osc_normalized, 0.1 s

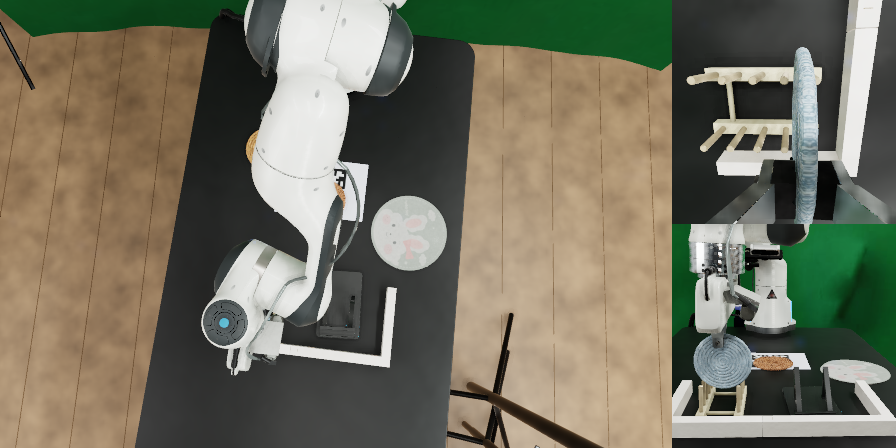R 597 -145 147, -2 0 -100, 100 -9 -2, 6. Camera 582 24 1242, -17 -1 -99, -5 100 0

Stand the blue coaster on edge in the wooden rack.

[0.007, 0.000, -0.029, -0.001, 0.015, -0.001, 1.00]
